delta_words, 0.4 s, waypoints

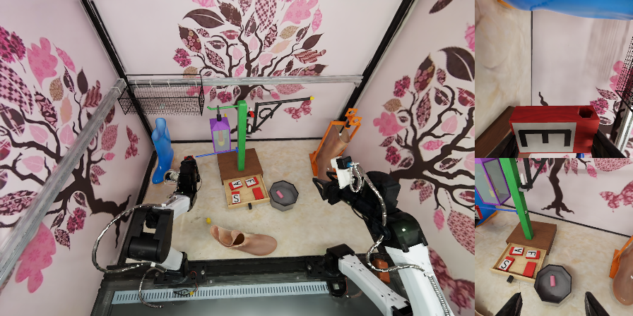R 295 550 365, -39 39 83, 91 0 42, 55. L -223 729 567, -17 27 95, -9 -96 26, 65. Camera 911, 0 77 64, 100 0 0

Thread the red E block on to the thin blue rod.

R right 0 close 1 L right 7 up 3 away 1 tipaway 0 close 41
